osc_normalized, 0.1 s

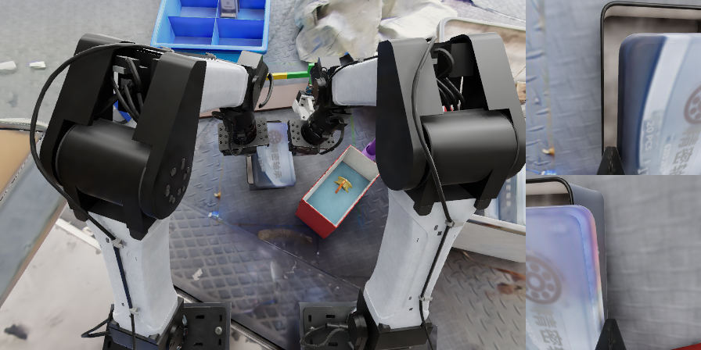R 370 -76 58, 1 32 -95, 6 -95 -32, 0. L 361 36 75, 2 -7 -100, 10 -99 7, 0. Camera 56 4 659, 39 0 -92, -1 -100 0

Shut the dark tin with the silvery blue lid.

[0.003, -0.025, -0.017, -0.070, 0.001, 0.004, 1.00, 0.001, 0.025, 0.004, -0.010, -0.003, 0.000, 1.00]
